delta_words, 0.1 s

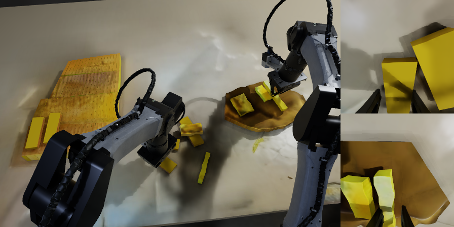R 359 643 493, 0 100 3, 93 -1 37, 26. L -35 689 274, -1 100 -3, 61 2 79, 45. Camera 707, 0 84 54, 100 0 0

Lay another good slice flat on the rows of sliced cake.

R left 3 near 4 tipnear 2 open 1 L right 3 down 2 away 2 tipaway 1 open 1
